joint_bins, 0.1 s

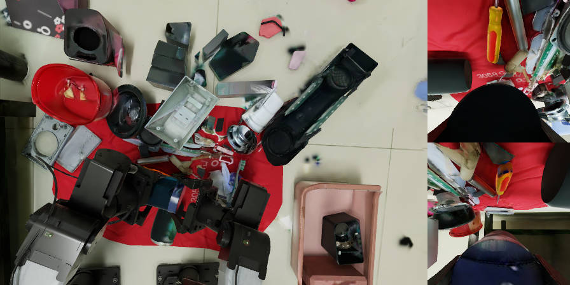R joints -22 93 66 -66 -54 82, 300 -126 143, 26 77 -59, -96 29 -4, 77. L joints -25 107 94 -69 25 -100, 314 -71 145, -7 -44 -90, 96 -28 7, 74. Camera 464 -167 693, -7 -9 -99, 1 -100 9

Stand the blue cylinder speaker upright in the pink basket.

128 130 129 129 128 129 151 128 128 128 128 128 128 153
